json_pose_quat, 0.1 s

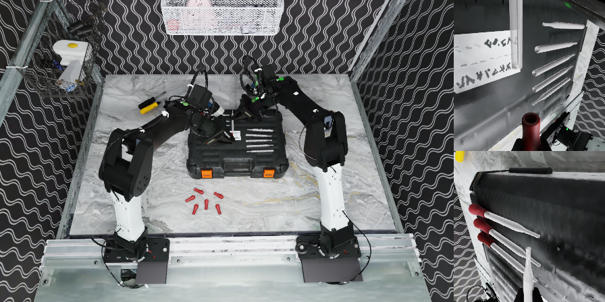R 447 -15 110, -3 74 -67, -5 -68 -74, 5. L 343 5 132, -3 -73 -68, 5 -68 73, 10. Camera -148 40 944, 48 -2 -88, -2 -100 2
{"right": {"position": [0.447, -0.015, 0.110], "rotation": [0.402, -0.915, 0.017, 0.025], "gripper": 0.005}, "left": {"position": [0.343, 0.005, 0.132], "rotation": [0.398, 0.917, 0.019, -0.022], "gripper": 0.010}}

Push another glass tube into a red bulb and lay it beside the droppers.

{"right": {"position": [0.444, -0.013, 0.136], "rotation": [0.416, -0.909, 0.006, 0.011], "gripper": 0.000}, "left": {"position": [0.354, 0.001, 0.143], "rotation": [0.419, 0.908, 0.004, -0.009], "gripper": 0.000}}
